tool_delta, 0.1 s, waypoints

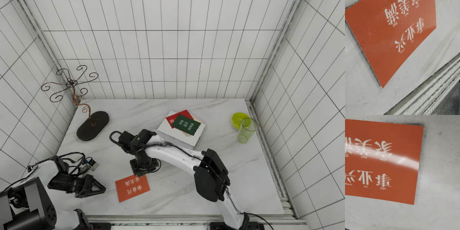R -124 766 320, -11 99 -5, 89 12 43, 30. L -298 790 258, 78 62 3, 62 -78 3, 9. Camera 876, 0 76 65, 100 0 0

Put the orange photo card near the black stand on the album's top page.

R502505544500500501501 L505481536502501499499
